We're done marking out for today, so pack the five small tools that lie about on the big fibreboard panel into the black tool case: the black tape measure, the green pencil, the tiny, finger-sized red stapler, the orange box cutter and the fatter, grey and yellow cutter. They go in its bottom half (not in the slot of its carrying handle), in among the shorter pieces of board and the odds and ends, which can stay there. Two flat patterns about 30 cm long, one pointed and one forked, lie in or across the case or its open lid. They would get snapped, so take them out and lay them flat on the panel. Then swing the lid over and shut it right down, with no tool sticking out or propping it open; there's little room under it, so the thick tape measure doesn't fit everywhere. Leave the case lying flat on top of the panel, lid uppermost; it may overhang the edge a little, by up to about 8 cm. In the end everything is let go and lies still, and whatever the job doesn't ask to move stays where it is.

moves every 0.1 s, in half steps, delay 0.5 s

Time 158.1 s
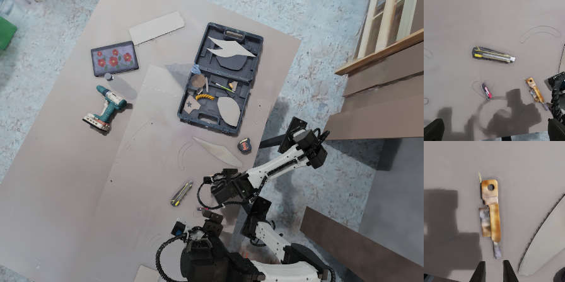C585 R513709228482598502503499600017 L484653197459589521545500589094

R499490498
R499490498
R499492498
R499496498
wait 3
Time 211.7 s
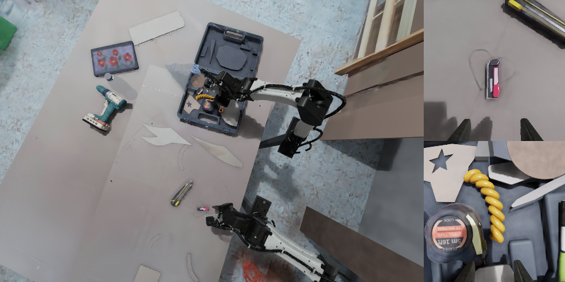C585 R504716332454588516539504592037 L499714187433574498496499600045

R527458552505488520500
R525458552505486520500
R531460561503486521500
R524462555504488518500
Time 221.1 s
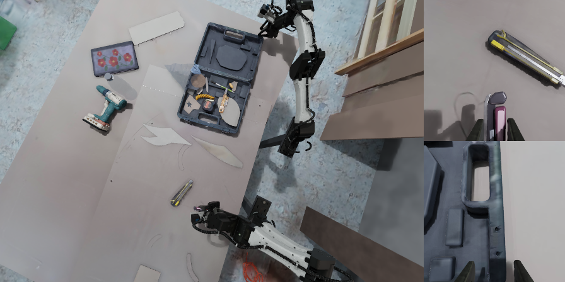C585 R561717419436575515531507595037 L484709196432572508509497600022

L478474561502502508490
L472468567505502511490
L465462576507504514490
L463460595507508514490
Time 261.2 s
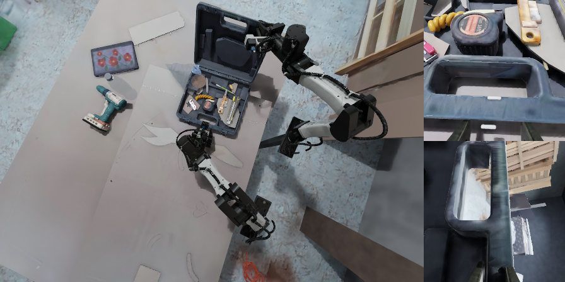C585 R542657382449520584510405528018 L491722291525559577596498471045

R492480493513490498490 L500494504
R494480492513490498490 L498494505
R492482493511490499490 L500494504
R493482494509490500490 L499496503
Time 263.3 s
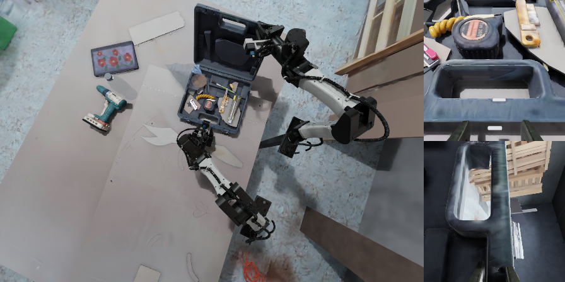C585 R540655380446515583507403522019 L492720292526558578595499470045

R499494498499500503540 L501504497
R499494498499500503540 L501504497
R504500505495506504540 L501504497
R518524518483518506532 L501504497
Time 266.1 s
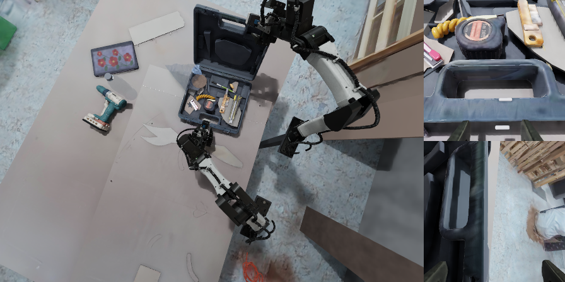C585 R540653383449556566524436573088 L492720292525557578595499470045

R507550468436490519500
R503548461438488523500
R499540456441488526500
R486522434455488521500
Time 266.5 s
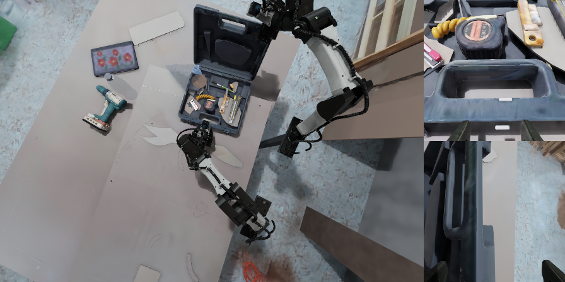C585 R541656384450569551530458586088 L492720292525557578595499470045

R475506415467488518500
R467500398474488515500
R462496383476486514500
R452492376478486515500
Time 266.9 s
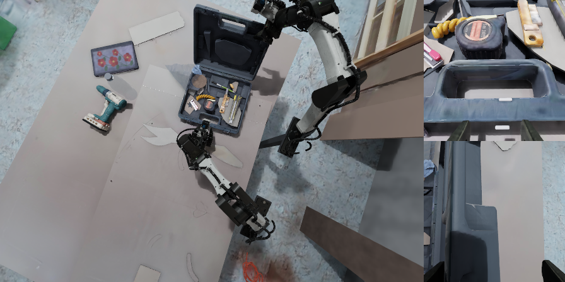C585 R545663383445577533533484593088 L492720292525557578595499470045

R450488380483486515500
R452482381483486515500
R446478368483484515500
R442480359480482514500 L505500502
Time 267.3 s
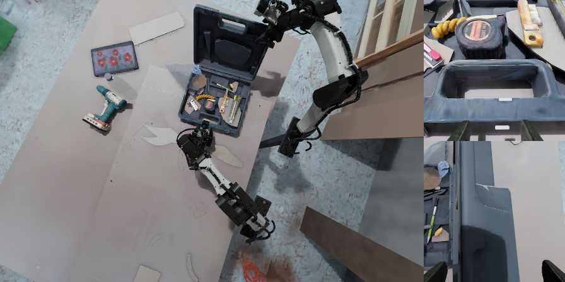C585 R545664378444578527535493593089 L492720292525557578595499470045

R442486355478482515500 L505500502
R441496353476482514500 L505500502
R447506350473484513500 L505500502
R456510375474484510500 L505500502
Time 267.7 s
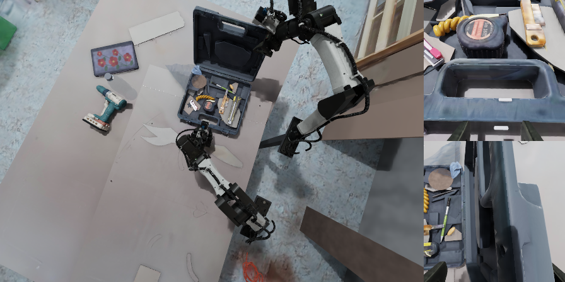C585 R543663368443577528537493593089 L491721292525558578596499471045

R458522378475484508500 L505500502
R460532379477486507500 L505500502
R460536369478484506500 L505500502
R458546360478482504500 L505500502
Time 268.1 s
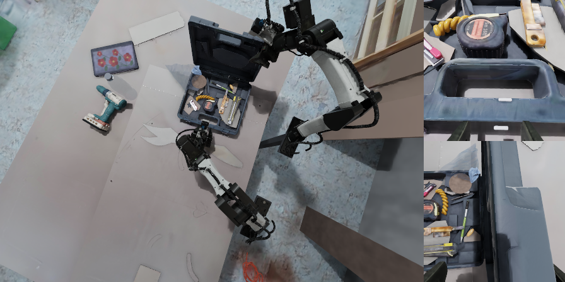C585 R537659353441576527536494593089 L491721292525558578596499471045

R461554366479484501500 L504500503
R465558375478486500500
R468568380479488499500 L494482478
R470572390481490498500 L487466453
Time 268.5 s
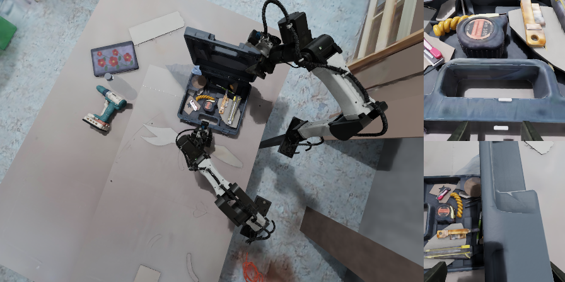C585 R534659344439574528536495593089 L491721292525558578596499471045

R473576397483492497500 L480452430
R484560428485494496500 L479444441
R489556434489496496500 L467422436507500506500
R490554436493496499500 L470414432507502506500
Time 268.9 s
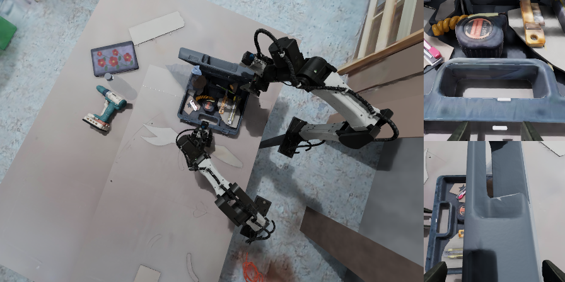C585 R528662326437573524533497594089 L491721291525558577596498471045

R485566423496494500500 L475414419506502504500
R485574423496494500500 L473414411
R487576431 L476416407
R489574439498500501500 L483418408
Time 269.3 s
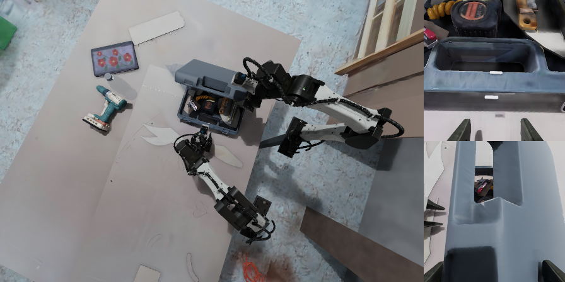C585 R524670316437575520531501595089 L490721285526560576596496471045

R489572448 L486418409
R487572453502500504500 L484412410
R484574457 L481404414505504502500
R485574463 L479400419506504504500
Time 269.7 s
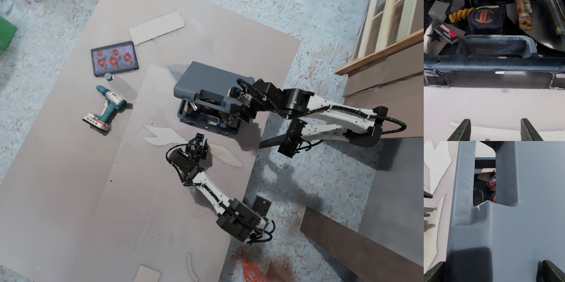C585 R521681304438576518529501596089 L484711273524559577596499471045

R486570471502500504500 L485404427506504504500
R487558477 L494414436506504504500
R488546484 L500424445505504502500
R489538485503498505500 L502428453505502502500
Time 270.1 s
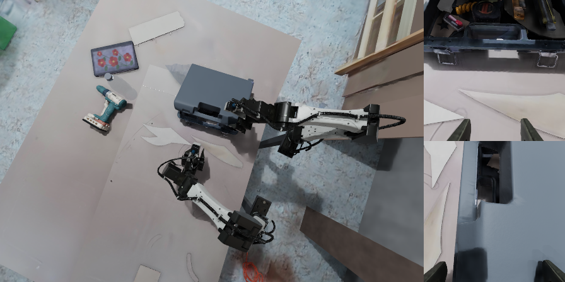C585 R519693297439577519530500596089 L481706260525560576596496471045

R491532486503496505500 L501430460505502502500
R492522488503496505500 L501436471508500503500
R495520489502494504500 L502440477508500503500
R496520491502494504500 L503446483508500503500
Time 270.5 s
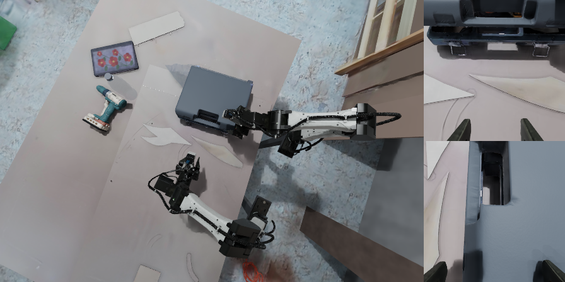C585 R518703293440577520531500595089 L477700252525560576595497470045

R498526490503494501500 L501446484506498504500
R499530489503494501500 L499446485506498504500
R501532488503494501500 L498446486506498504500
R506532488501494497500 L498452487506498504500
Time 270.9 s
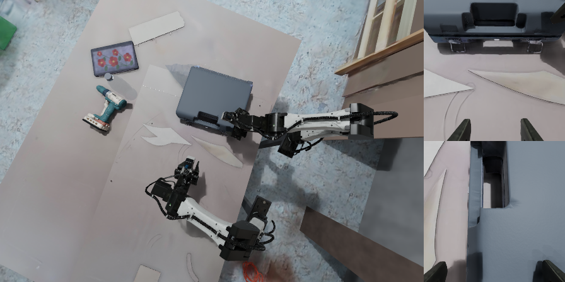C585 R517706292439576521532499595089 L477698249527560576595497469045

R509532487500494496500 L501468493
R512532488499492494500 L505490497
R515532486498492492500 L504502500
R515532486498492492500 L500506500
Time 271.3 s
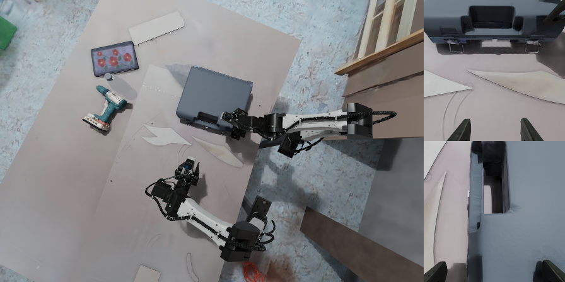C585 R516706293437574522532499595089 L477695248526559576595498469045

R515532486498492492500 L498506501
R517532485498492490500 L498506501
R518530487497492488500 L498506501
R520532486497492488500 L498506501
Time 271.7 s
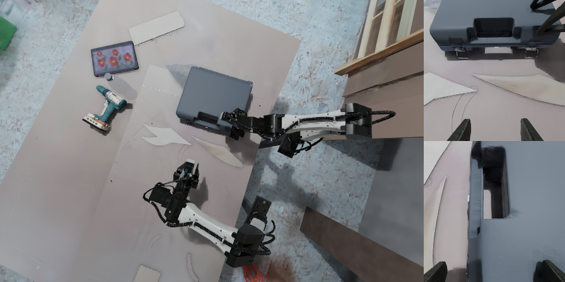C585 R515706293436573523532499595089 L477690247525558578595500469045

R520532486497492488500 L498506501
R520530486497492488500 L498506501
R520532486496492486500 L498504501
R520532486498492486500 L498504501
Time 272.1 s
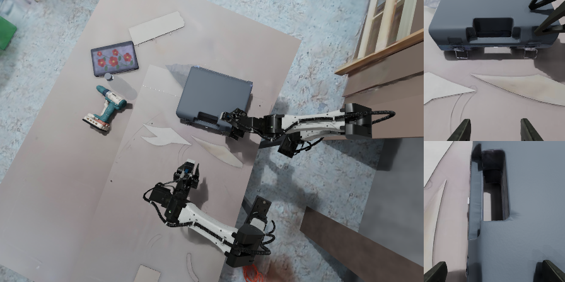C585 R515706293434572524533499595089 L478690247525558577595500469045

R520532486498492486500 L498504501
R520530486496492486500 L498504501
R520530486496494486500 L498504501
R520530486496494486500 L498504501
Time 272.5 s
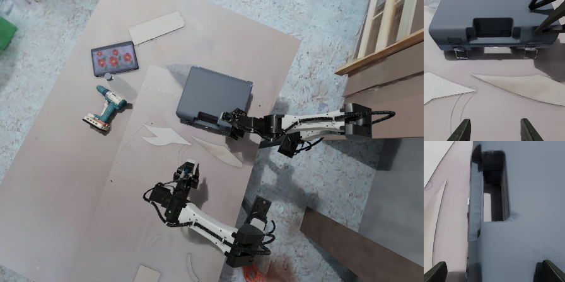C585 R514706293434571524532499595089 L478690247525558577595499469045

R520530486496494486500 L498504501
R520530486496494486500 L498504501
R520530486496494486500 L498504501
R520530486496494486500 L498504501
R520530486496494486500 L498504501
R520530486496494486500 L498504501
R520530486496494486500 L498504501
R520530486496494486500 L498504501
R520530486496494486500 L497504499
R520530486496494486500
R530484484496494486500
R538438482496494486500
R557396489494500483500
R563360501494506487500
R571346515492514488500
R590360526491518482500
R607376533488522475500
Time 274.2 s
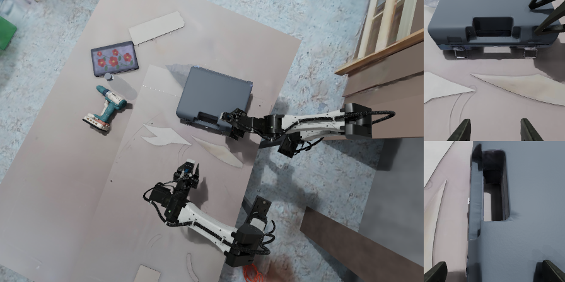C585 R517706292438575523532498595089 L478691247525558577595499469045

R616384535487524473500
R591418519491516480500
R564452505492508488500
R544482495494504492500
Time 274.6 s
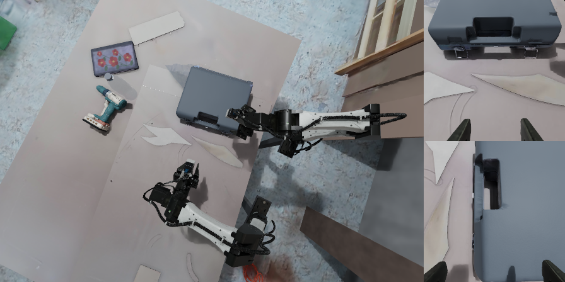C585 R524685293442578523535498594089 L477691247525558577595499469045

R528482498
R515474499498502505500
R507470501500502509500
R504468503500502509500
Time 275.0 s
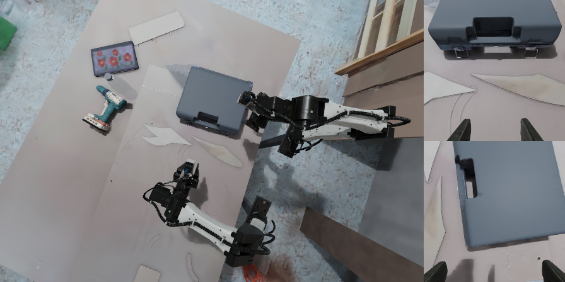C585 R535672298454585525543497590089 L477691247525558577595499469045

R501472502500502509500
R501484502
hold
hold
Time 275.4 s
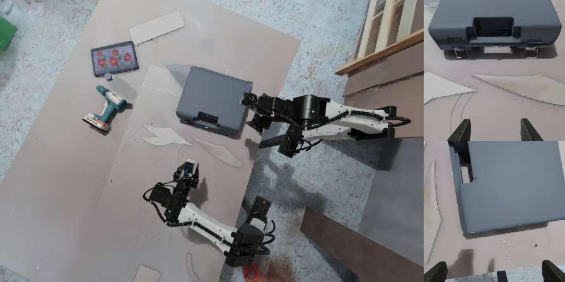C585 R538673297458588524544497590089 L477691247525558577595499469045

hold
hold
hold
hold
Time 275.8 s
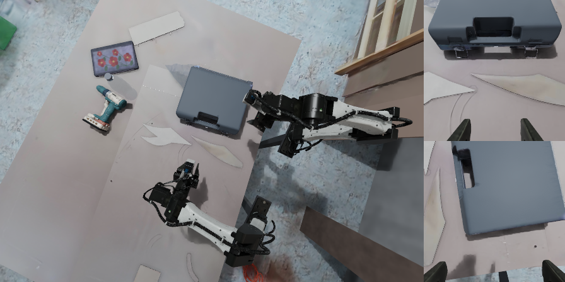C585 R538670297455586524544498590089 L477691247525558577595499469045

hold
hold
hold
hold
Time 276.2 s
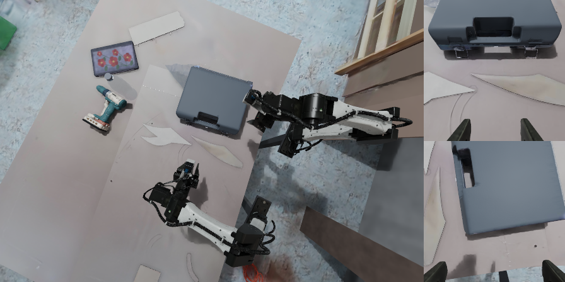C585 R538670297455586524544498590089 L477691247525558577595499469045

hold
hold
hold
hold
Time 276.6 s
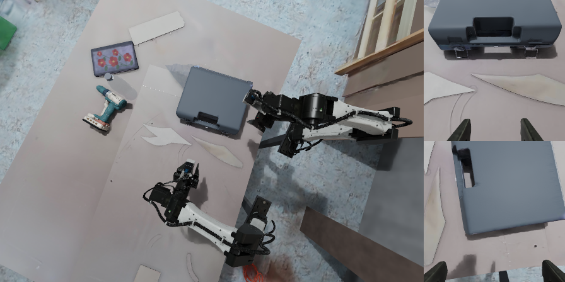C585 R538670297455586524544498590089 L477691247525558577595499469045

done
